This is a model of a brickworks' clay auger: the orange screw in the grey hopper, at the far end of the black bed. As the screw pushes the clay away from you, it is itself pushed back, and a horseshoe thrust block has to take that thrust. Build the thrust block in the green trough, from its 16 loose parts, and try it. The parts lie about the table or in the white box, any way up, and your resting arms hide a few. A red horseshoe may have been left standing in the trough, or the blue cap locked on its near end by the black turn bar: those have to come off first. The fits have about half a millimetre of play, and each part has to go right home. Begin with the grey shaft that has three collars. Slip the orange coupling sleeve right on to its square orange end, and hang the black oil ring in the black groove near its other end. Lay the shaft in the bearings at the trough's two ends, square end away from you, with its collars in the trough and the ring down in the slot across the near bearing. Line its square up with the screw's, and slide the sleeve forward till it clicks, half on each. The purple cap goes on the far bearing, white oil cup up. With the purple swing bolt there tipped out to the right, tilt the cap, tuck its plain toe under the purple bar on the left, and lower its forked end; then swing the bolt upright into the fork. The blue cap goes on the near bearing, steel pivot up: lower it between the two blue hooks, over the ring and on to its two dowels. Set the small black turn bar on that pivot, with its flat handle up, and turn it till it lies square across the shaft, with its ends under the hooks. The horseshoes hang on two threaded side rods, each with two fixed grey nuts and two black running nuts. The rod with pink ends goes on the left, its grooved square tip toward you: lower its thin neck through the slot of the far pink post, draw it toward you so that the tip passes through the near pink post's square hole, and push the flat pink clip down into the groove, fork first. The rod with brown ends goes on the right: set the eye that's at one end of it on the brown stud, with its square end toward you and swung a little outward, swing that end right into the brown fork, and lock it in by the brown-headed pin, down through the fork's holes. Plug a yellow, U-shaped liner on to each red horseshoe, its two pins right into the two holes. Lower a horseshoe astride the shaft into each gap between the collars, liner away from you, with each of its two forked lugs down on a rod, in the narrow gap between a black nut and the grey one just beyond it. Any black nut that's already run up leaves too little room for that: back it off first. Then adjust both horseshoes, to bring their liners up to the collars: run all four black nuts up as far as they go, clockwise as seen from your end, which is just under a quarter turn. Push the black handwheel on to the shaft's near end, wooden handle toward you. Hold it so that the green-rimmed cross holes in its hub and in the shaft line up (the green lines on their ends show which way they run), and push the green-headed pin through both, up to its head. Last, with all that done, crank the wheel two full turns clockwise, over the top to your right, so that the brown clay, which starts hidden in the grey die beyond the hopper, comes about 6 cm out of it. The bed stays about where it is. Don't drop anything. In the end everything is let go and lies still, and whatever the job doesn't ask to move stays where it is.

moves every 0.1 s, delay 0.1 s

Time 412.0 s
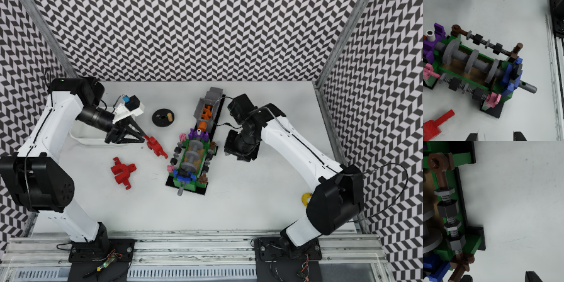C559 R518683348469595510590532472036 L447662352578561491510473404024

R502491507512492531500 L499498491495500500500
R498492508513492532500 L500498491495500500500
R495492508514492532500 L500498491495500501500
R491493508515492532500 L500498491495500500500
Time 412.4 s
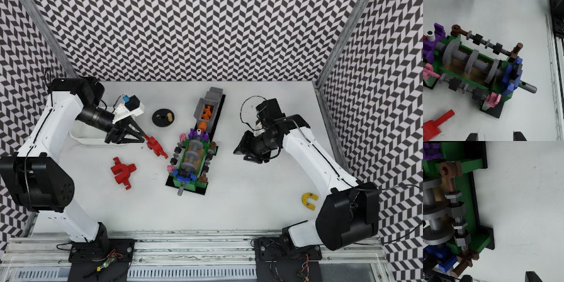C559 R523686349445582515578557474036 L447662352578561491510473404024

R488493509516493533500 L499498491495500500500
R484497509515494533500 L499498491495500500500
R482500510515495533500 L500498491495500500500
R480500511515495532500 L500498491495500500500
